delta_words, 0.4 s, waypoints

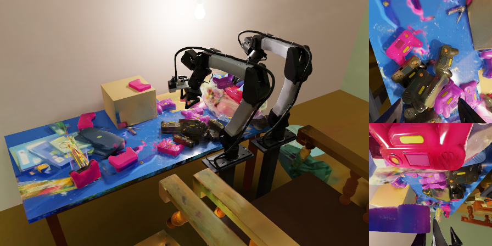R 249 639 1348, -58 81 -8, 42 22 -88, 7. L 2 651 1166, -41 91 9, -26 -21 94, 67. Camera 864, 0 55 84, 100 0 0

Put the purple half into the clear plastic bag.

R right 105 up 3 away 57 tipaway 4 tipright 14 close 7 L left 31 down 44 near 69 tipnear 10 cw 31 tipleft 5 open 1
